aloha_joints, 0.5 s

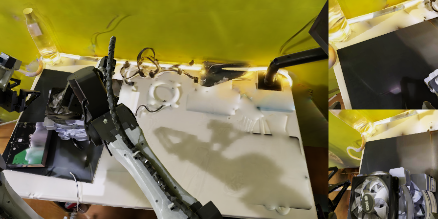R joints 59 141 135 -28 1 48, 348 358 180, 44 70 -57, 35 -71 -60, 88. L joints 62 118 89 -36 47 59, 329 574 112, 78 -9 -62, -13 -99 -1, 79. Camera 71 11 754, 48 21 -85, 41 -91 0
[1.079, 2.066, 1.549, -0.621, 0.824, 1.028, 0.85, 1.030, 2.466, 2.350, -0.493, 0.017, 0.839, 0.94]

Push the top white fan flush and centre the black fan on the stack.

[1.062, 2.068, 1.504, -0.581, 0.821, 1.013, 0.86, 1.016, 2.483, 2.382, -0.546, 0.017, 0.923, 0.94]
